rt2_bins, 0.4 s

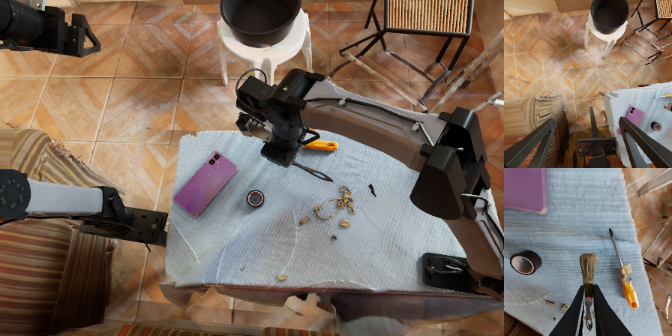R 201 27 62, 1 5 -100, 94 -35 0, 13. L 276 436 304, 47 -3 -88, -4 -100 1, 92. Camera -84 -1 715, 35 14 -93, 16 -98 -9

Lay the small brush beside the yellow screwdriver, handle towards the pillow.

0 134 133 114 128 128 147 255 128 128 128 128 128 128 0
